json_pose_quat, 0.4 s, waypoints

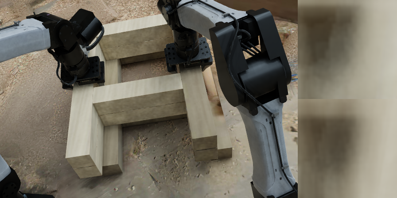R 377 -112 106, 20 4 -98, 21 -98 0, 69. L 325 164 102, 20 6 -98, 21 -98 -1, 69. Camera -252 -202 754, 61 22 -76, 14 -98 -17
{"right": {"position": [0.377, -0.112, 0.106], "rotation": [0.009, -0.989, -0.105, -0.101], "gripper": 0.069}, "left": {"position": [0.325, 0.164, 0.102], "rotation": [0.018, -0.989, -0.104, -0.102], "gripper": 0.069}}

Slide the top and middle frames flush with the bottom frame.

{"right": {"position": [0.377, -0.112, 0.105], "rotation": [0.009, -0.990, -0.101, -0.100], "gripper": 0.053}, "left": {"rotation": [0.017, -0.989, -0.104, -0.102], "gripper": 0.053}}
